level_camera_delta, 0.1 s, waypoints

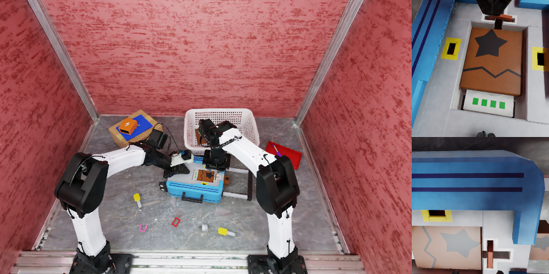R 46 759 461, -5 100 3, 98 5 -17, 22. L -70 788 470, 76 65 0, -1 1 -100, 0. Camera 882, 1 77 64, 100 -1 0

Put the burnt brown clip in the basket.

R507494492498499495499 L489525492493498507500
